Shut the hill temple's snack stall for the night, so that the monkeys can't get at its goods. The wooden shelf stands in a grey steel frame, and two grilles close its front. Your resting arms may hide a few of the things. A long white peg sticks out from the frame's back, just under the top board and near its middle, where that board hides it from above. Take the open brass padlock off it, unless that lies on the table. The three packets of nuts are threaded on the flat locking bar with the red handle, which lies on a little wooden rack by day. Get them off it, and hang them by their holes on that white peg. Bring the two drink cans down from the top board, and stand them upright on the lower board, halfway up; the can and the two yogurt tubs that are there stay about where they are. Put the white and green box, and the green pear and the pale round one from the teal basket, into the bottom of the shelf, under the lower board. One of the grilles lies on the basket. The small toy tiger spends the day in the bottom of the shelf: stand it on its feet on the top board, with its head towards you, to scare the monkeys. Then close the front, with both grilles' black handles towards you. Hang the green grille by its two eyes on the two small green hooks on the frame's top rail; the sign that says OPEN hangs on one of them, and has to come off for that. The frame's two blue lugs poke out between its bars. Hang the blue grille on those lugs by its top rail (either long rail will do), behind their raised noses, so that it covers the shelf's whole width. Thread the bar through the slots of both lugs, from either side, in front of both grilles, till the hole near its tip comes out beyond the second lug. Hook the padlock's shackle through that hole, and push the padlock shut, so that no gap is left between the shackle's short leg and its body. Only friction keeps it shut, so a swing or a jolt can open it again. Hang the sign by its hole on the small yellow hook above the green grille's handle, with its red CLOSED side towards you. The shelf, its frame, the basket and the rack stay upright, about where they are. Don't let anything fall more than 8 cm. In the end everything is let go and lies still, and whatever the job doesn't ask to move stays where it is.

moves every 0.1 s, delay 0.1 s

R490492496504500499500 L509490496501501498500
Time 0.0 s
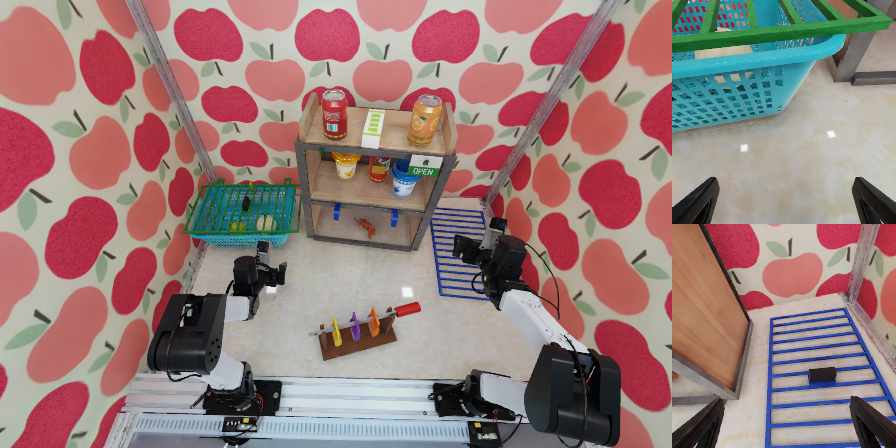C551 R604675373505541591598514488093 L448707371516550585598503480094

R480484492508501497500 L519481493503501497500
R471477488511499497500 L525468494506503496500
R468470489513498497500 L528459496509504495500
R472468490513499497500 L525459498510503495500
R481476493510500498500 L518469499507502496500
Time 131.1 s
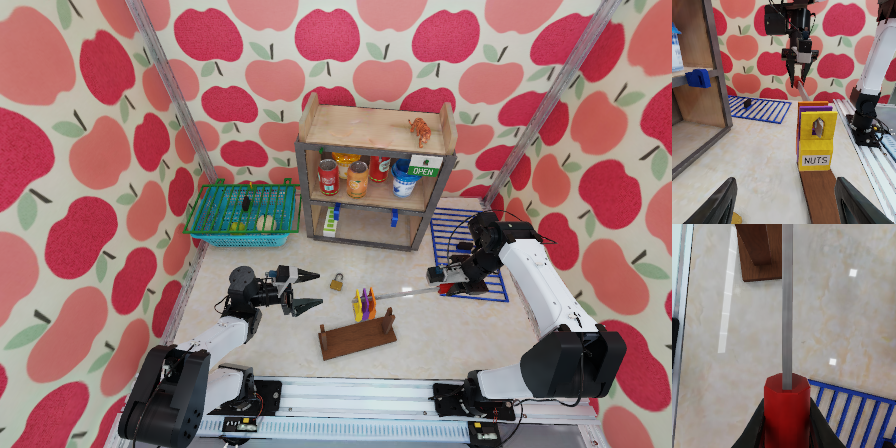C551 R575676332466594496482498598027 L491670328599502514514501401069

R475494513497504508490
R475493513498503508490
R476494512498502508490
R480494509498502507490
R482495508498502507490
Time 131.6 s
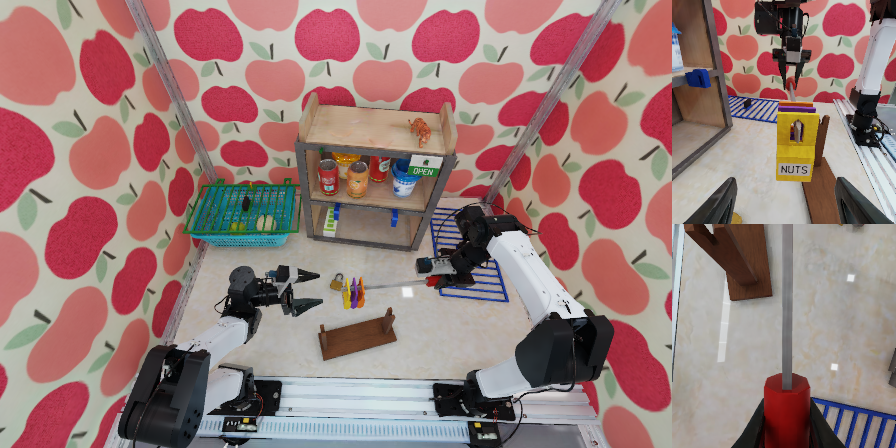C551 R568676337462592495485499599027 L491670328599502514514501401069

R483496507498501506490
R482496507498500506490
R482496508498499506490
R482496508499499506490
R485496506499500505490
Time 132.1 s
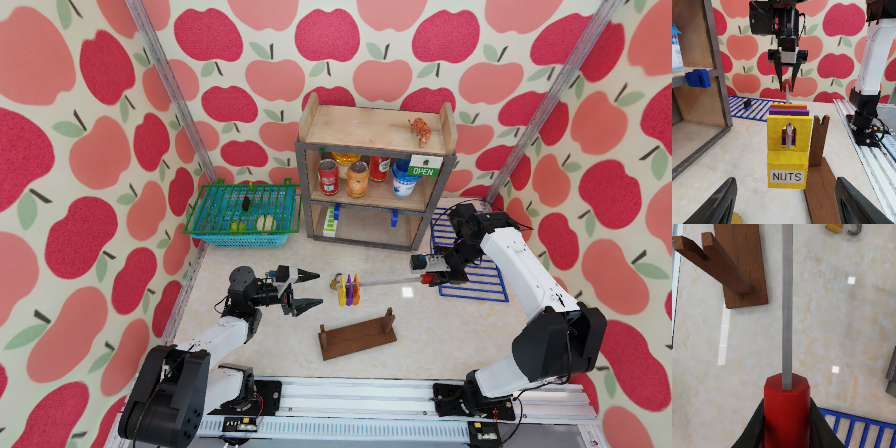C551 R565677339461592494485500599027 L491670328599502514514501401069

R488496504499501505490
R490495503499501505490
R491495503499501505490
R491495503499500505490
R491495503499500505490
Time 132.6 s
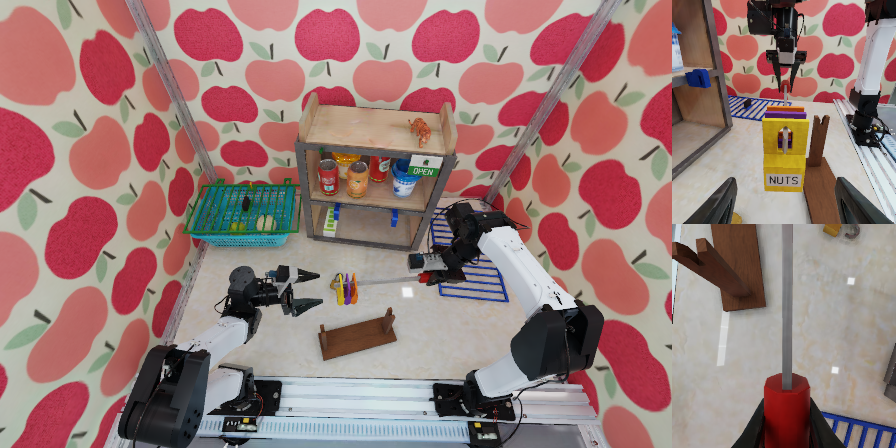C551 R564677339461592494485500599027 L491670328599502514514501401069

R491495503499500505490
R491495503499500505490
R491495503499500505490
R492496501499500505490
R494498499498500503490
R496499499
R497499499
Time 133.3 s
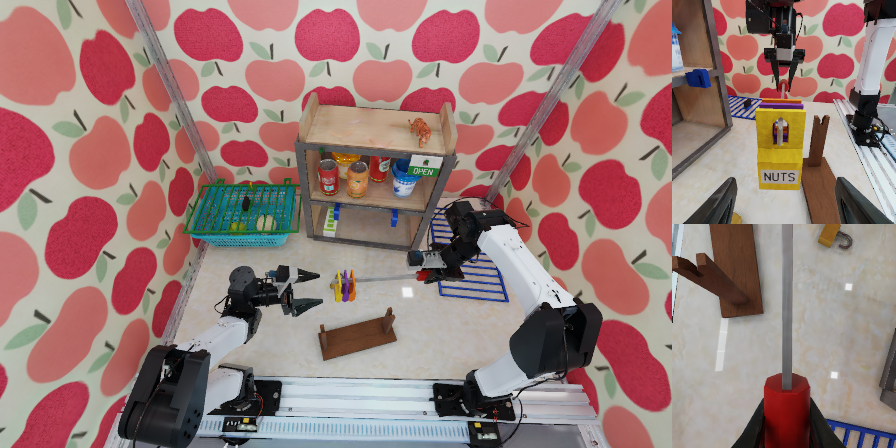C551 R562676340458591494485499599027 L491670328599502514514501401069

R498499498
R499499498
R499499498
R499499498
R499500497
R499500497
R499500497
R500500497
R500500497
R500500497
R500500497
R500500498
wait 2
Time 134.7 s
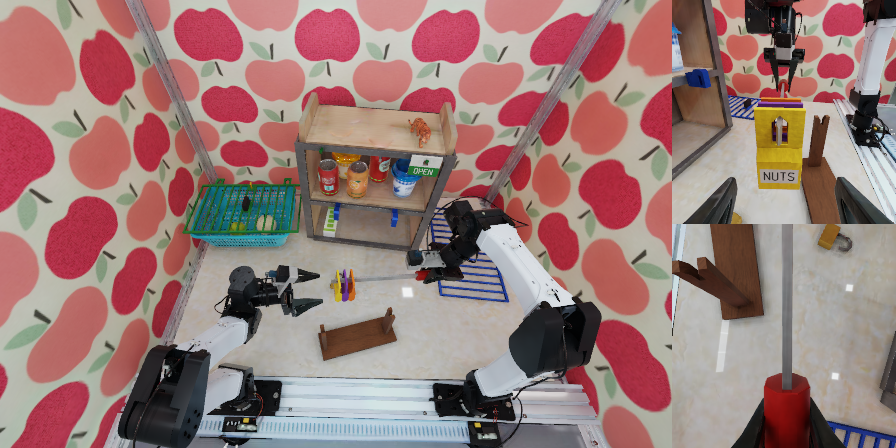C551 R562676340458590494485500599027 L491670328599502514514501401069

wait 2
L505497503502499498500
L510495506503497496500
L516491509504497494500
L519487510504497493500
L512487509504497494500
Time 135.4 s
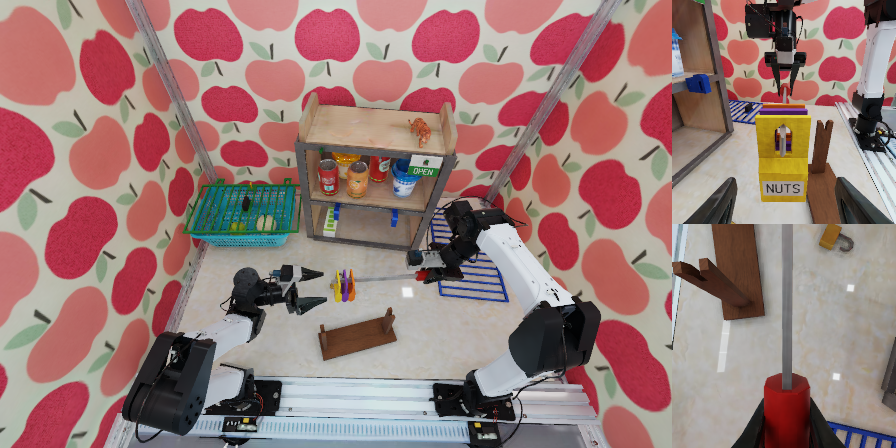C551 R562676340457590493485500599027 L496670329599498515515502401069

L512486509504497494500
L513486509504498494500
L515488507503499495500
L511488508503498496500
L508490506502499496500
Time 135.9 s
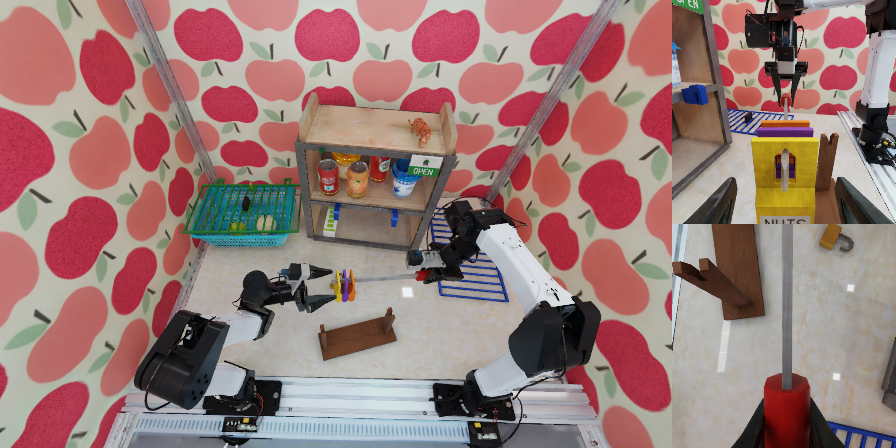C551 R562676340457590493485501599027 L501668330599493515515503401069

L508495505
L509499503499501498500
L509498502499501498500
L509498502499501498500
L507497503
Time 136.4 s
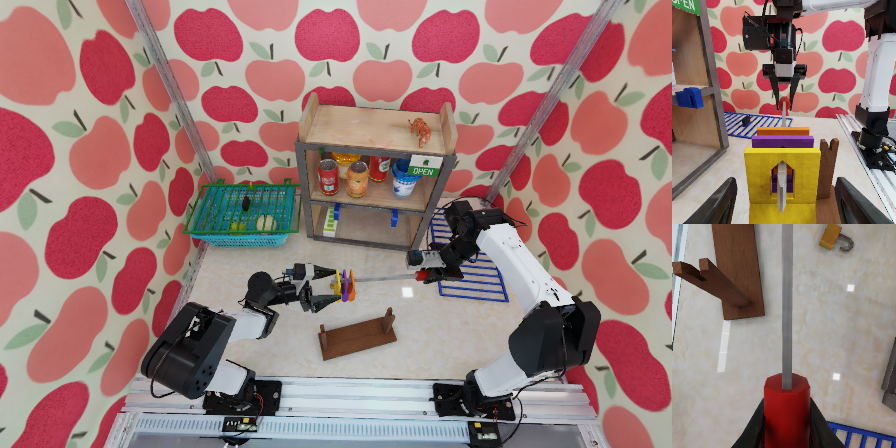C551 R562676340457590493485501599027 L504669330599492514514502401069

L504496503
L502495504
L502495504
L502495504
L502496504
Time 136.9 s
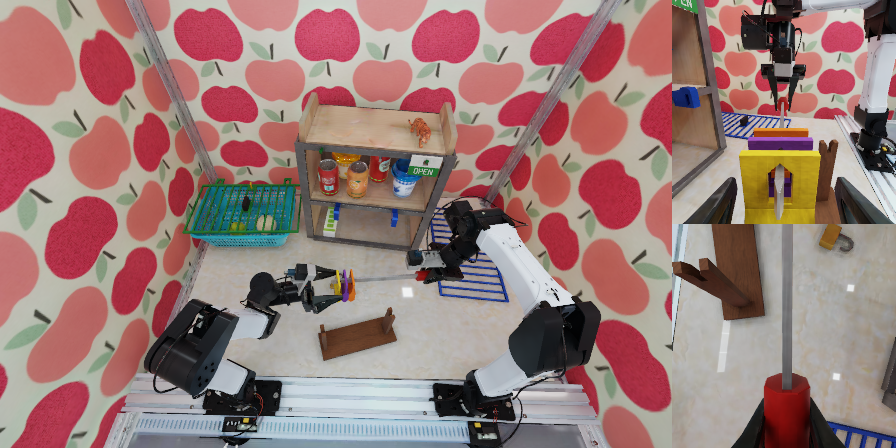C551 R562676340457590493485501599027 L504669330599491513514501401069

L502496504
L502496504
L502496504
L502496504
L502496503
L502497503
L501498501
hold
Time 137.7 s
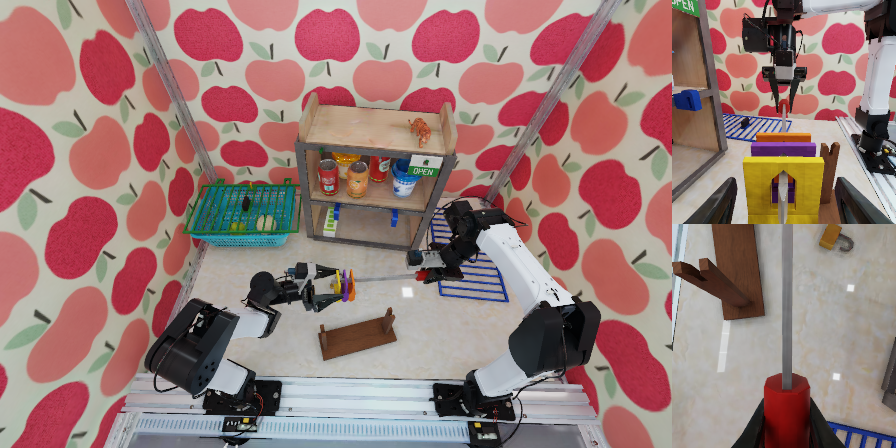C551 R562676340457590493485501599027 L505668330599491514514502401069

hold
L501499501500500500460
L501499501500500500460
L501499501500500500460
L501500500499500500460
L500500500499500500460
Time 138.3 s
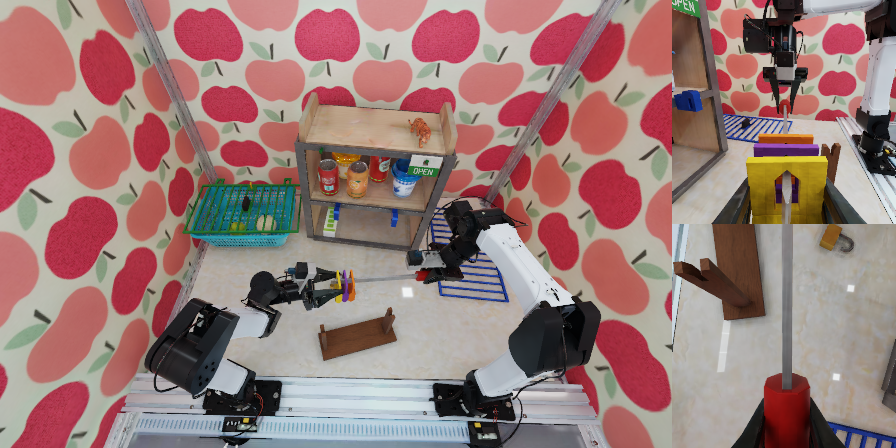C551 R562676340457590493485501599027 L505668330599490514514502401046

L500500501499500500460
L497497499499501501490
L494494497
L489495493
L484497490500502501490
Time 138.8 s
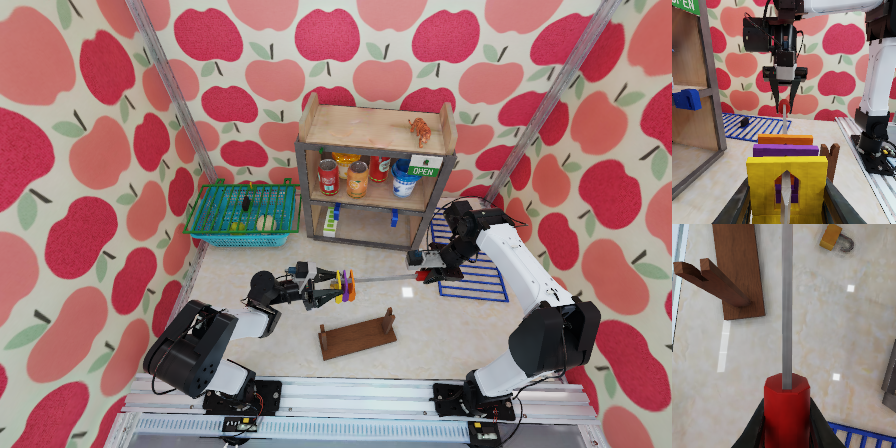C551 R562676340457590493485501599027 L505667330599491513514501401046

L482501490
L483504490497503501490
L484503489498503501490
L484501489499503501490
L484501490500501501490
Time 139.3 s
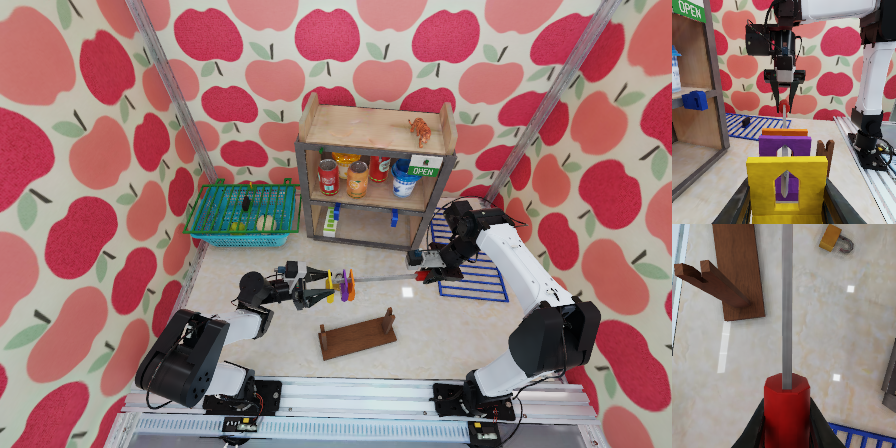C551 R562675340457590493485501599027 L499666330599491513514501401046

L484500491
L489501492
L493502492
L497502492
L497503493
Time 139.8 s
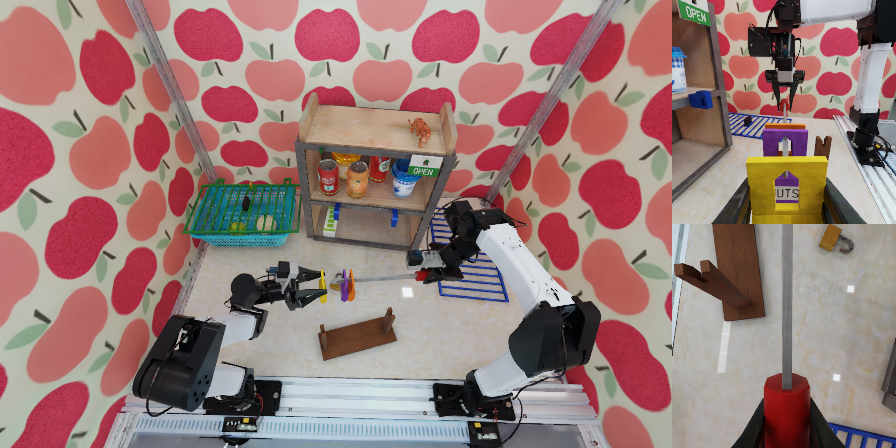C551 R562675340457590493485501599027 L495665329599491513513502401046

L490501501497493499490
L483499509495485498490
L479495517496478497490
L479493522497475497490
L485489529498474497490
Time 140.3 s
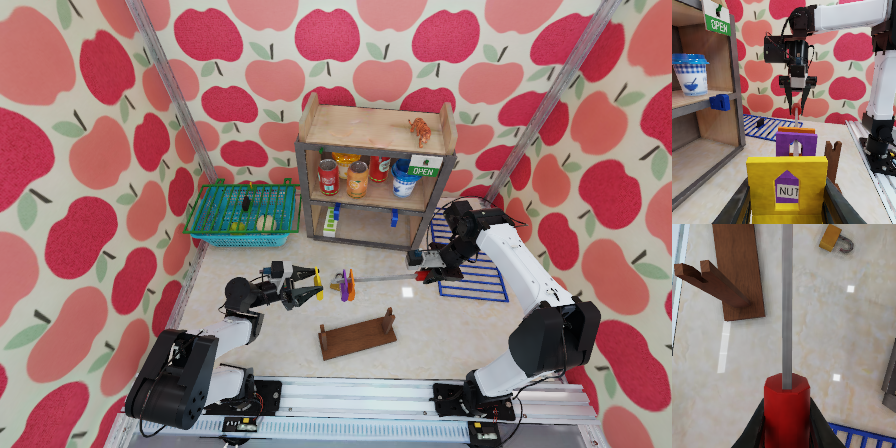C551 R562675340457590493485501599027 L491662331596489525526501403046

L490486534499474497490
L496482540499474497490
L501477544501473498490
L507477545501472500490
L510481544500471501490
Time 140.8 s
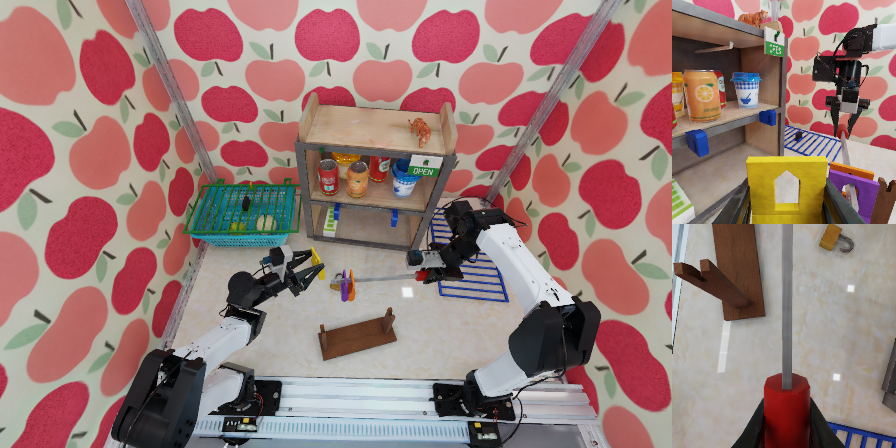C551 R562675340457590493485501599027 L492654343585484551551500414046

L505489535499477502490
L505490534498476503490
L509490535498474504490
L518484533499473503490
L519482533500471503490
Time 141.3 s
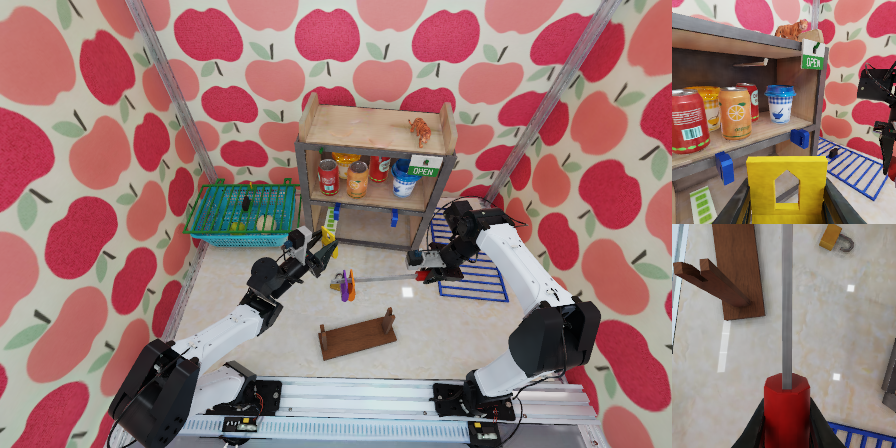C551 R562675340457590493485501599027 L503645356568483571572501431046

L515484533500469503490
L514483532501469503490
L515483531501470503490
L516483530501471503490
L507490522501478503490
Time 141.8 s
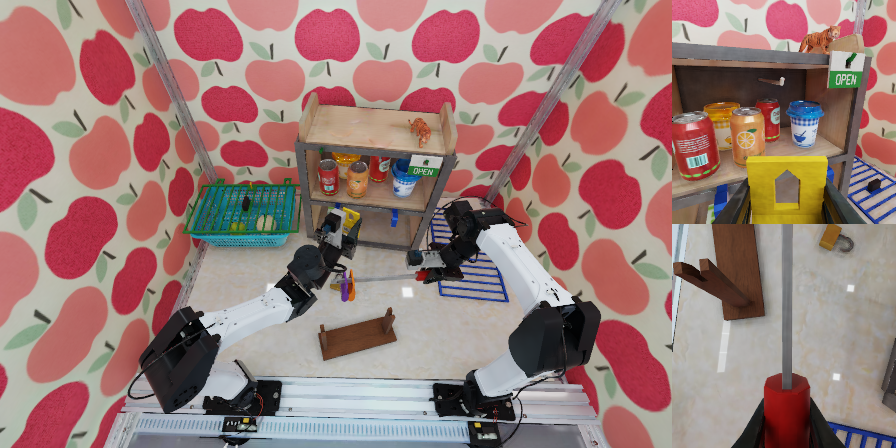C551 R562675340457590493485501599027 L515638365546483587588502453046

L507491521501480502490
L511490521501481501490
L521488525502482501490
L527490523501485502490
L520494528501487502490
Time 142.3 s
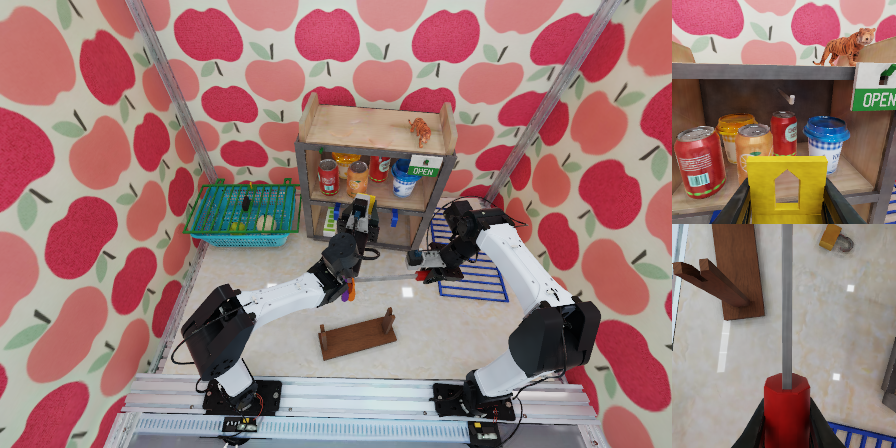C551 R562675340457590493485500599027 L524633374525481595597502475046

L514495530500489503490
L507499524500492503490
L505501521499496503490
L503502521499498503490
L502501522499500503490
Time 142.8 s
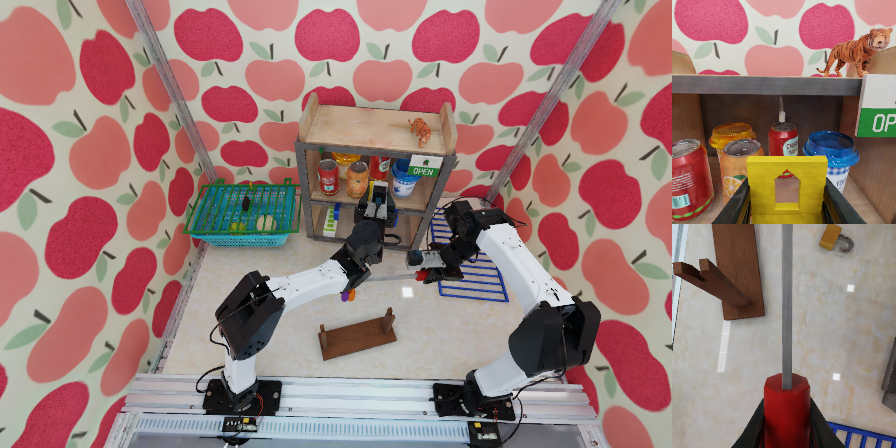C551 R562675340457590493485500599027 L531630383516480597599502484046

L502503521499500503490
L504501521500500501490
L506497523501500500490
L505499518
L503502512
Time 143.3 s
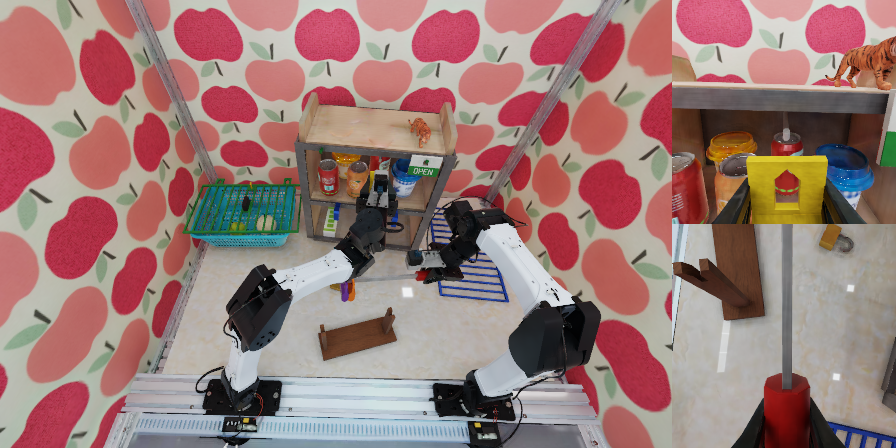C551 R562675340457590493485500599027 L531627390512478597599500487046

L502504507
L503504505
L503504505
L503505505
L503505505
L503505505
L503505505
L503505505
L502504505
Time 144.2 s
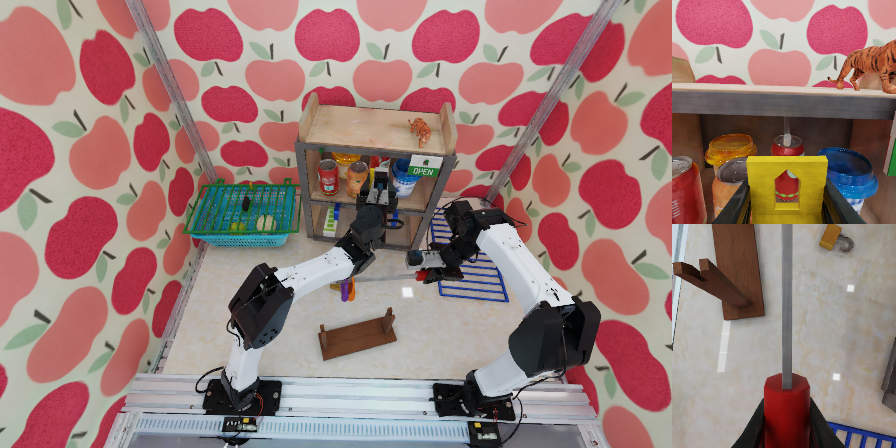C551 R562675340457590493485500599027 L532627391512478597599500487046

L502503503
L501501502
hold
hold
hold
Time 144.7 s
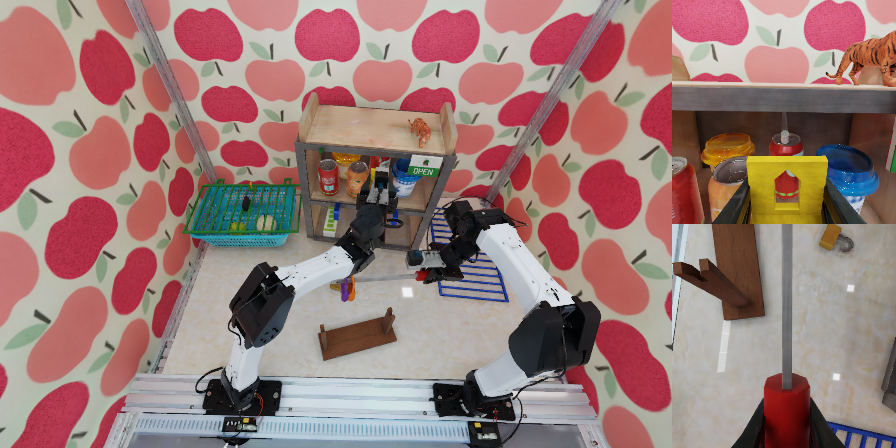C551 R562675340457590493485500599027 L532628392514479597599502486046

hold
L501500504
L502500508
L502499511
L501499512
L501499511
L501498510
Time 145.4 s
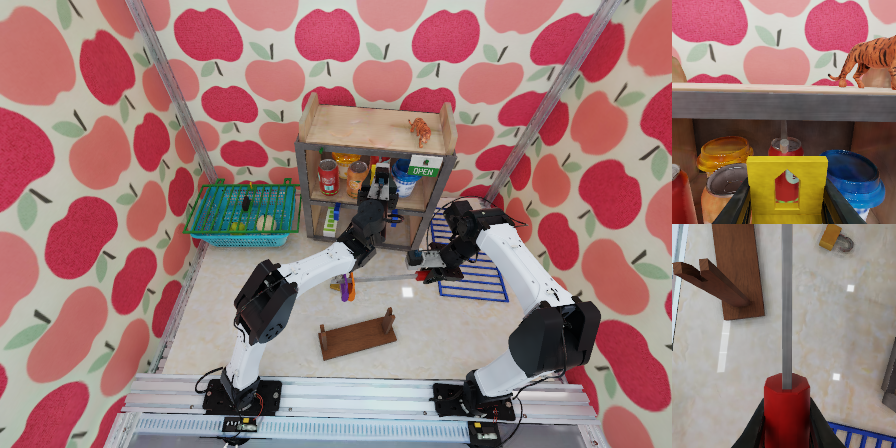C551 R562675340457590493485500599027 L533627396513478597599501487046

L502500507
L502499506
L502498506
L501494506
L500493506
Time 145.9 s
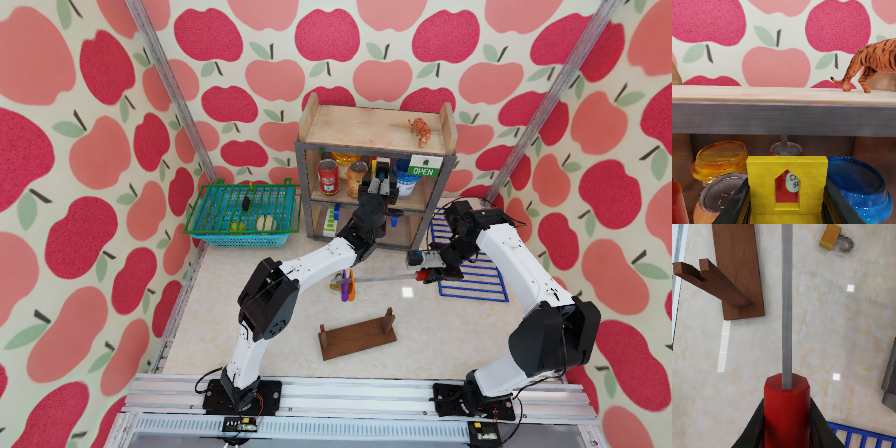C551 R562675340457590493485500599027 L533626399514478597599501486046

L500495504
L501499502
L501503501
L502504500
L501503500
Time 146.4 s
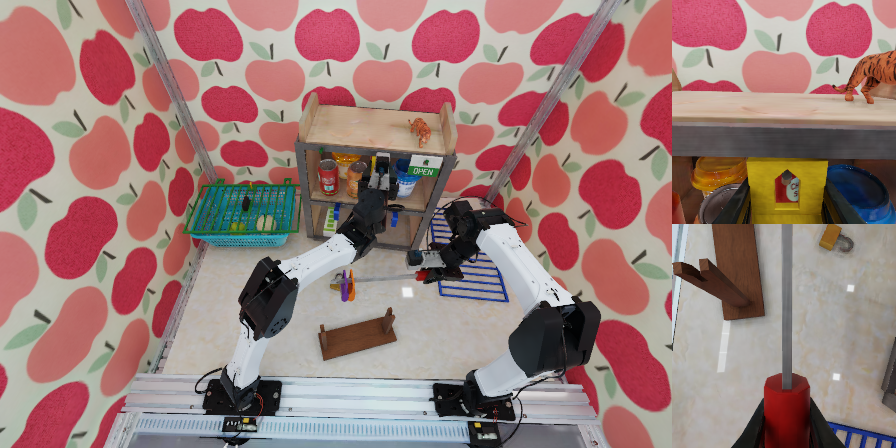C551 R562675340457590493485500599027 L533624400514478597599501486046

L501502500
L501502500
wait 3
L501501503
L502501505
L502501506
L501500507
L500499508
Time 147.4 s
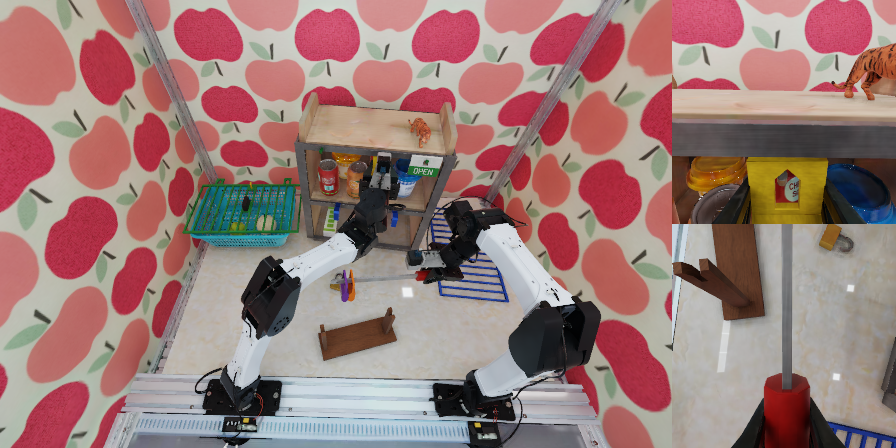C551 R562675340457590493485500599027 L534625402514479597599502486046

L499499506
L500499507
L500500507
L501500506
L500502507
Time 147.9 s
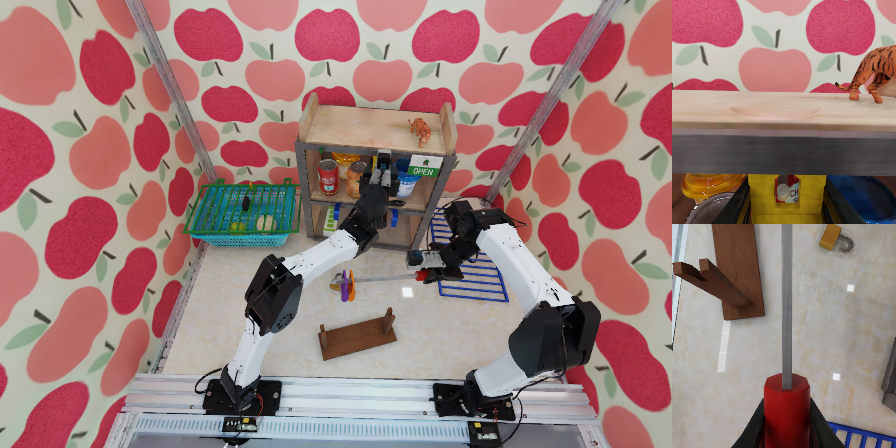C551 R562675340457590493485500599027 L534624405514478597599501486046

L500501507
L501501506
L500501507
L501501508
L500500506
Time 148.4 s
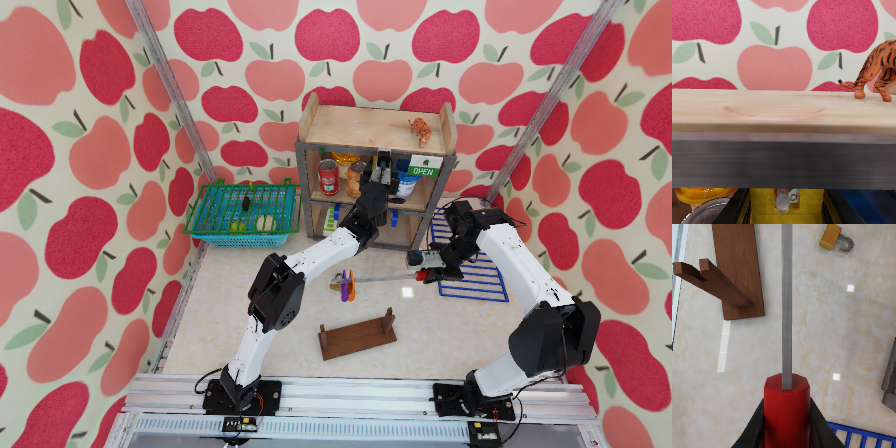C551 R562675340457590493485500599027 L534625407514479597599502486046

L500501507
L500501507
L501500506
L500501507
L500501508
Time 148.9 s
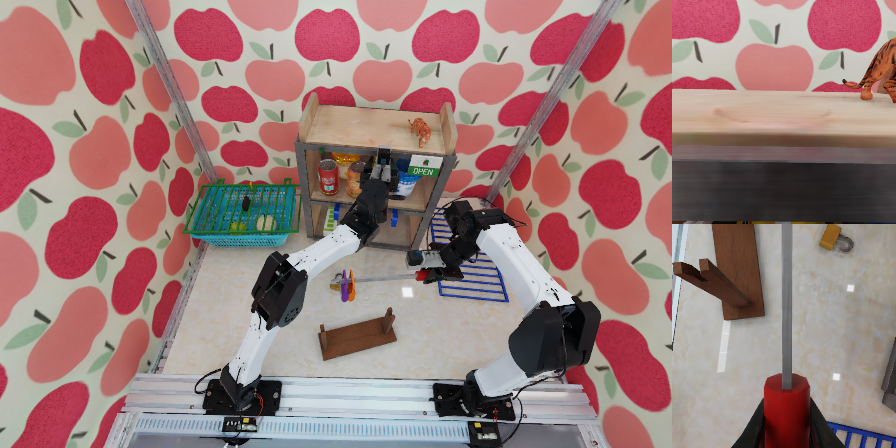C551 R562675340457590493485500599027 L535625410514479597599501486046

L499500507
L499500504
hold
hold
hold
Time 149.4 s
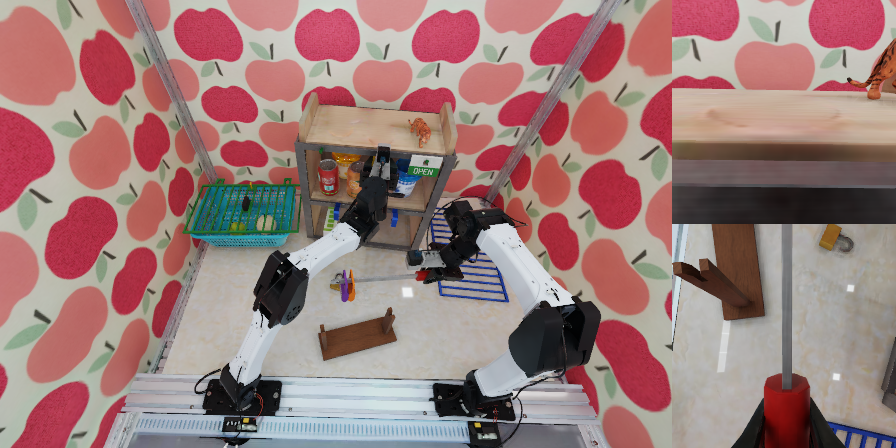C551 R562675340457590493485500599027 L535625412514479597599502486046

hold
L500508500
L500516500
L500516500
L500515500
L500510500
L500507500
L500507500500500500514
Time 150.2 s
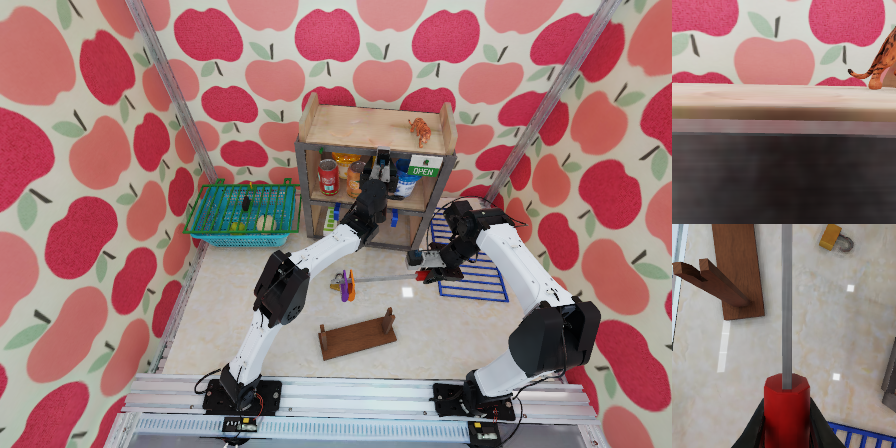C551 R562675340457590493485500599027 L535627412514478597599501486046

L500508500500500500514
L500508500500500500513
L500508500
L500509500
L500510500
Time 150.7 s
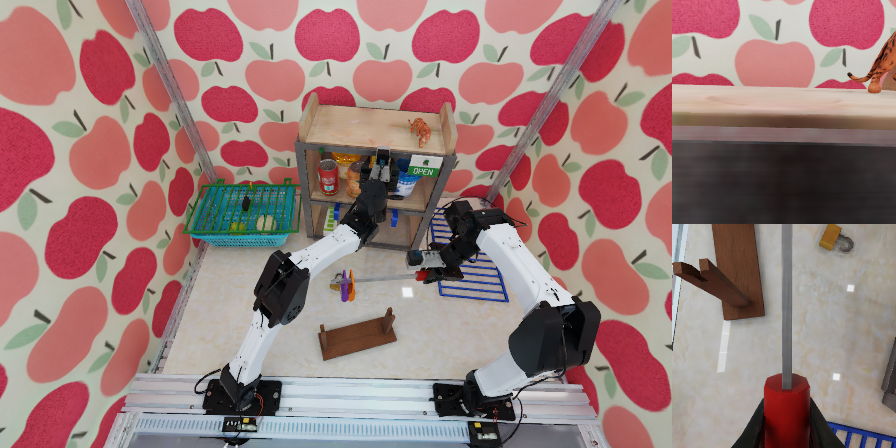C551 R562675340457590493485500599027 L535627411514478597599501486059

L499502488
L498493476501499499500
L496490469
L492474464504498497500
L488462461506498495500
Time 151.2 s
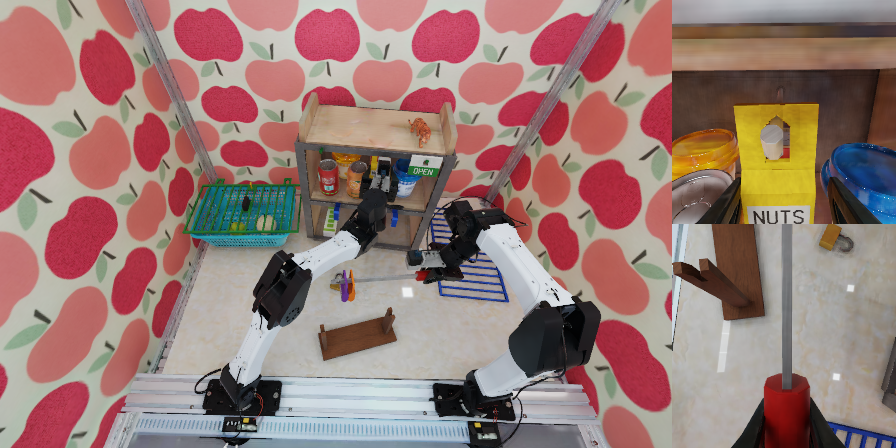C551 R562675340457590493485500599027 L536636409515483597599505486059

L485459462507497495500
L483464463506497495500
L485470463505498496500
L488475458503500497500
L490475454503503497500
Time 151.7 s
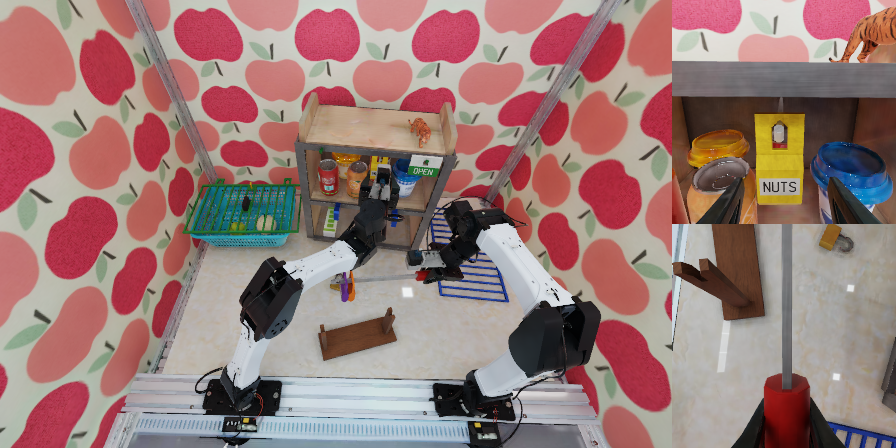C551 R562675340457590493485500599027 L534632397515481597599503486059

L490476456503508497511
L488478460504512496511
L484484465503516497505
L483490467502519498500
L481496465501522499500
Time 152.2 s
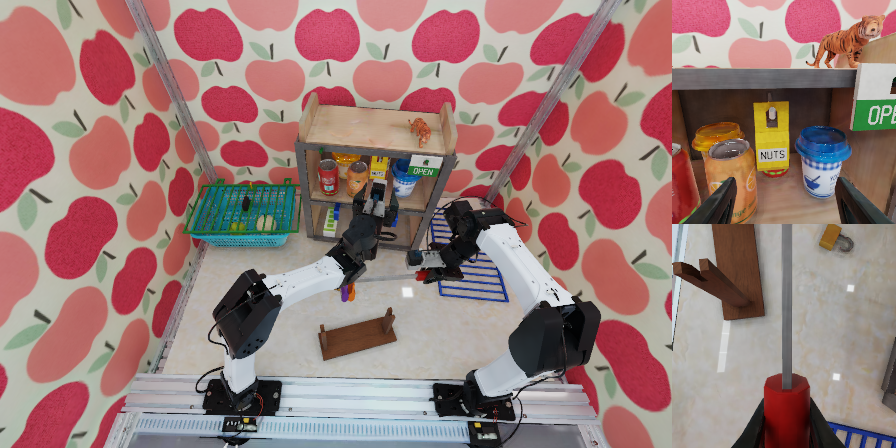C551 R562675340457590493485500599027 L532632383528482594596504473069

L479498461501523499500
L485496465501520499500
L487495463501521499500
L485498462501522499500
L484503464500519500500
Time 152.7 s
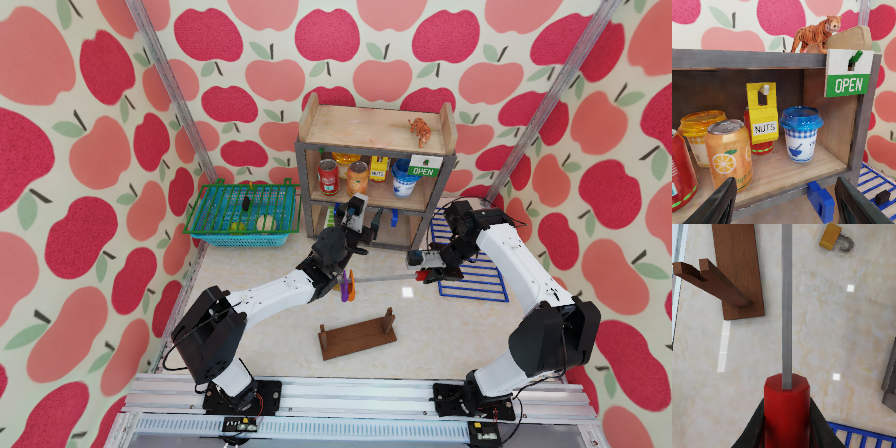C551 R562675340457590493485500599027 L523637371552487584585505448069

L483503461500520500500
L484503458500522500500
L483505459499520500500
L483505458499521500500
L485507456499522500500
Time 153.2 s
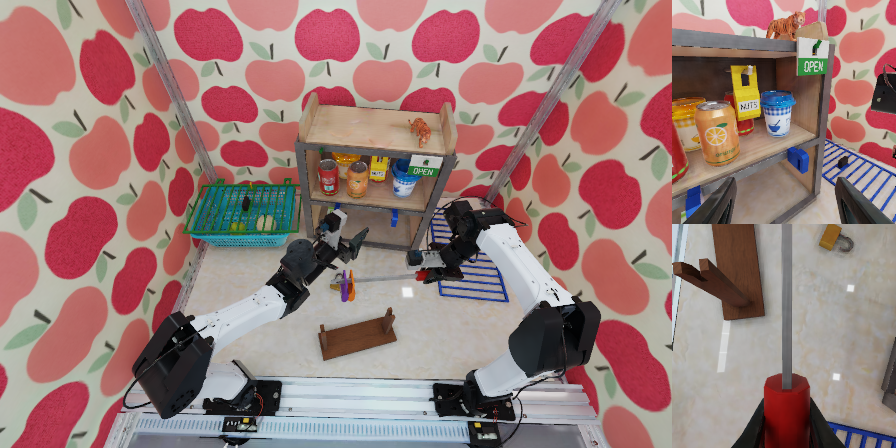C551 R562675340457590493485500599027 L515641360568489572573504432069

L485510457498521501500
L485512455498522501500
L485514454499523501500
L485515455499522502500
L485516454501522502500
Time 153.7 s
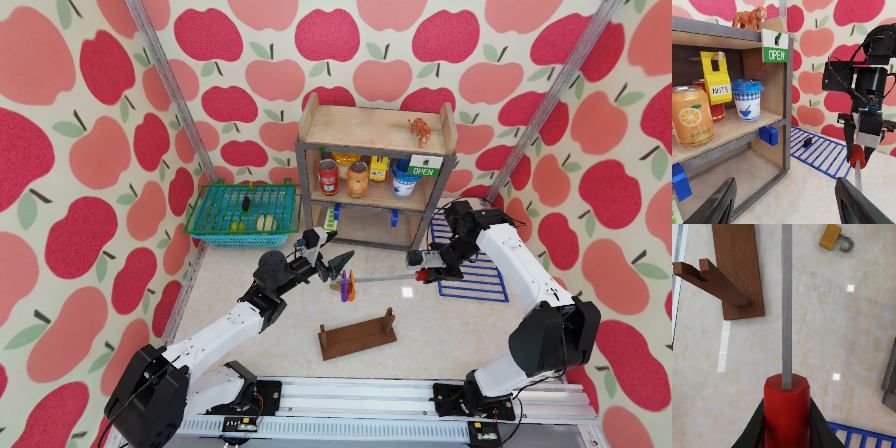C551 R562675340457590493485500599027 L506647345585493553553502415069

L484515453504523502500
L487513459505520502500
L488517463505520502500
L488521465505520503500
L490519472505516503500
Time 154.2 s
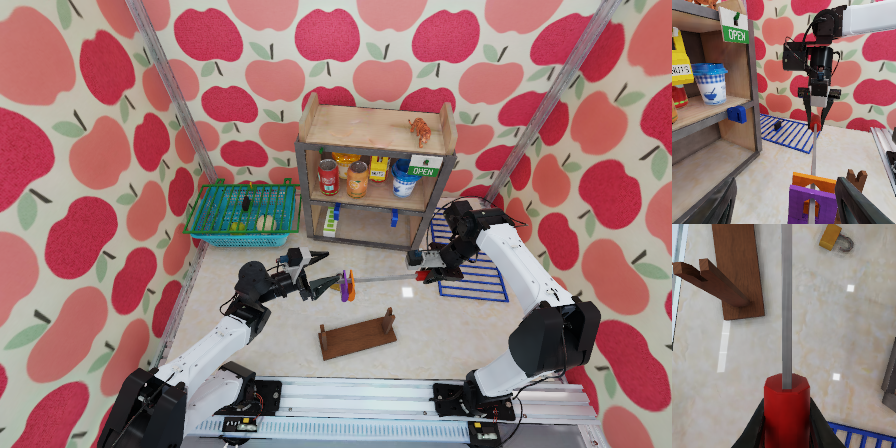C551 R562675340457590493485500599027 L500655335594495534535503406069

L491520476505514503500
L493520479505512503500
L491522483504510503500
L493518485504509502500
L494514489503507501500
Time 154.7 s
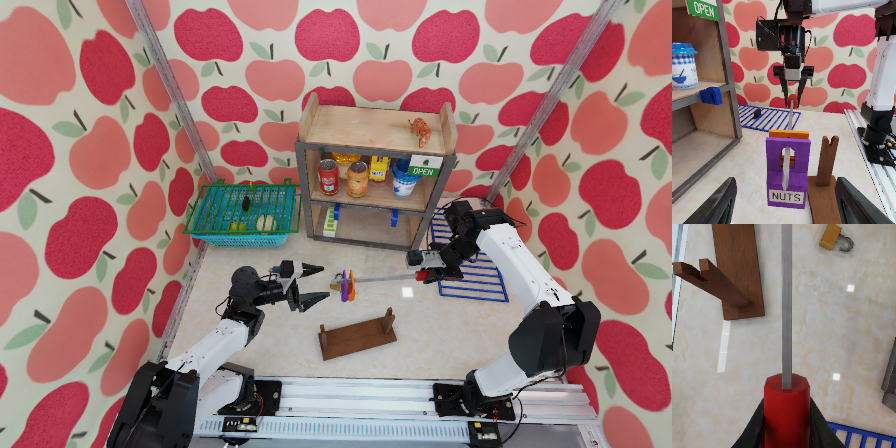C551 R562675340457590493485500599027 L495664329598499520520503402069

L495511492502505501500
L495509494502503501500
L495508496
L495509497501502501500
L496510497
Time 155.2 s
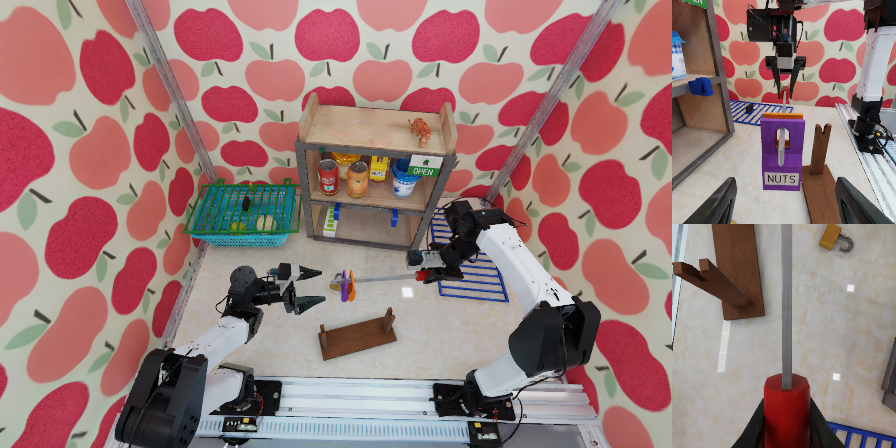C551 R562675340457590493485500599027 L493668328599500515515501401069

L496509497500501501500
L497506496
L498504496
L499504496
L499504496
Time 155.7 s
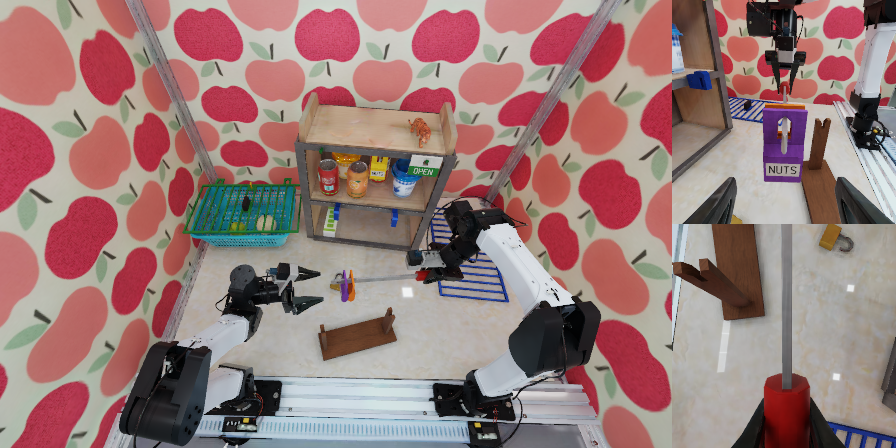C551 R562675340457590493485500599027 L492669328599501514514500401069

L499504496
L499503496
L499503496
L499503496
L499503496
L499503496
L499501497
hold
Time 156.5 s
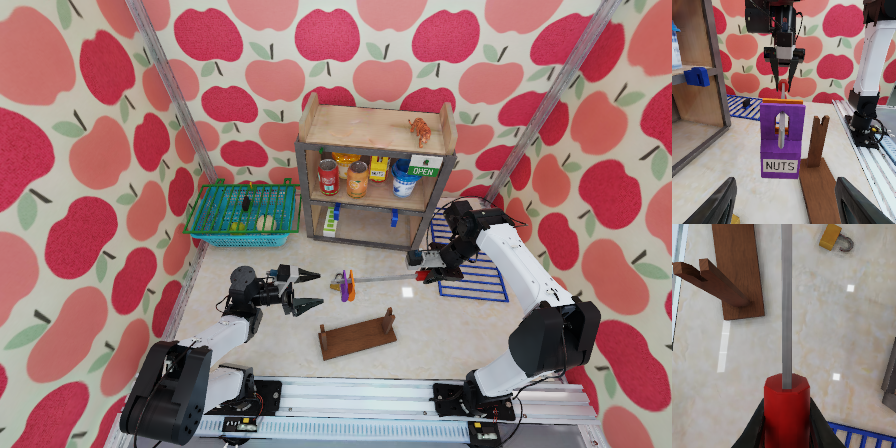C551 R562675340457590493485500599027 L492671328599502514514499401069

L499498500
hold
hold
hold
hold
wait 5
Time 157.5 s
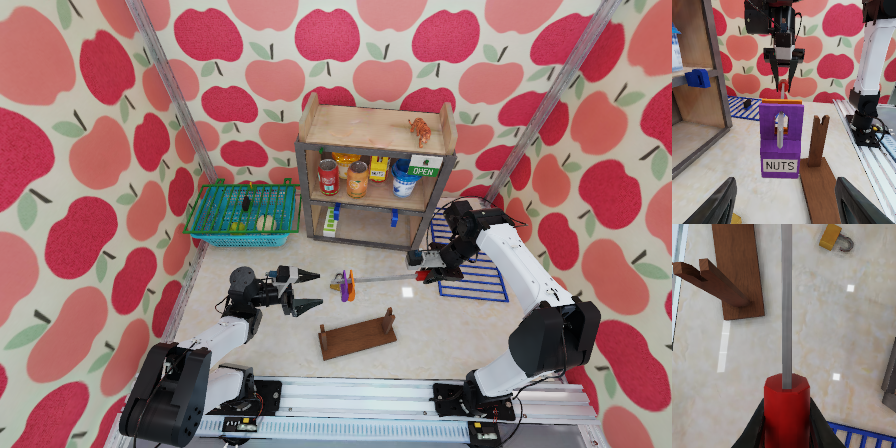C551 R562675340457590493485500599027 L492671328599501514514501401069

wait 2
L508495505501498498500
L516489510503496496500
L525488513502496494500
L529489514501497494500
L529489515501497493500
